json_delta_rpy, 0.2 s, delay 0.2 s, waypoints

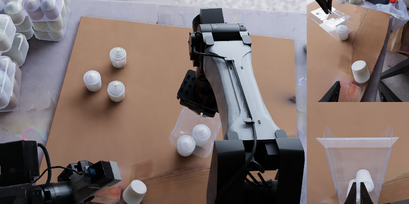R 391 -95 84, -1 0 -100, -30 -95 1, 8. L 207 64 88, 34 -75 -57, -91 -42 1, 61. Camera 54 -27 806, 43 5 -90, 11 -99 0

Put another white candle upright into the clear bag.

{"right": {"position": {"x": -0.7, "y": 0.7, "z": -0.4}, "rotation": {"roll": 0.2, "pitch": -0.1, "yaw": 0.1}, "grip": 0.00}, "left": {"position": {"x": -10.5, "y": -2.1, "z": 5.3}, "rotation": {"roll": -2.6, "pitch": -0.7, "yaw": -2.8}, "grip": 0.66}}
